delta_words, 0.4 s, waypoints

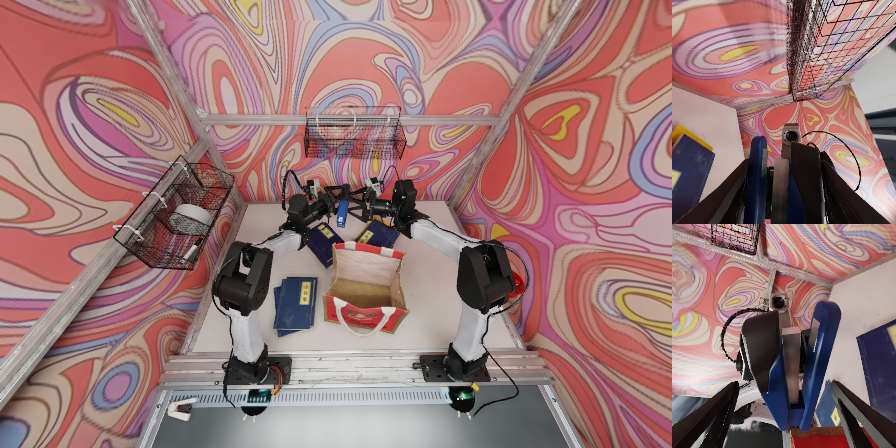R 46 503 505, -98 5 20, 10 96 25, 93. L 27 497 551, 81 -14 58, 1 -97 -26, 67. Camera 798, 0 77 64, 100 0 0

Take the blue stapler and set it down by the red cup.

R left 10 down 3 away 5 tipnear 1 cw 1 L down 1 tipaway 0 close 40
